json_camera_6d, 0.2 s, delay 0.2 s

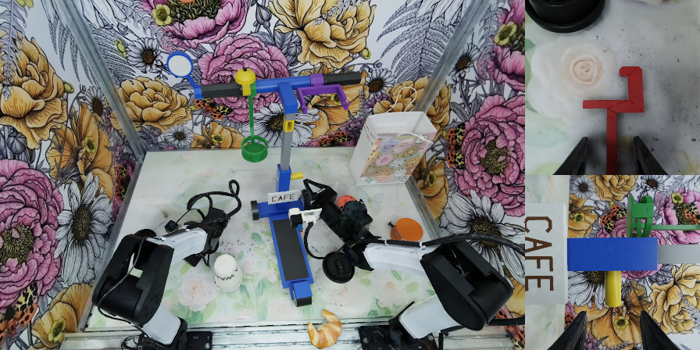R 135 39 815, -55 -65 53, 1 -64 -77, 49. L -246 250 891, -51 31 80, 49 -67 57, 43. Camera 860, 0 -64 -77
{"right": {"position": [0.135, 0.039, 0.815], "rotation": [-0.837, 0.419, -0.353, 0.007, -0.637, -0.771], "gripper": 0.049}, "left": {"position": [-0.246, 0.250, 0.891], "rotation": [-0.712, -0.677, -0.186, 0.485, -0.666, 0.567], "gripper": 0.043}}

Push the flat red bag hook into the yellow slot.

{"right": {"position": [0.135, 0.039, 0.815], "rotation": [-0.837, 0.418, -0.353, 0.007, -0.637, -0.771], "gripper": 0.050}, "left": {"position": [-0.246, 0.249, 0.891], "rotation": [-0.711, -0.678, -0.187, 0.486, -0.666, 0.565], "gripper": 0.000}}
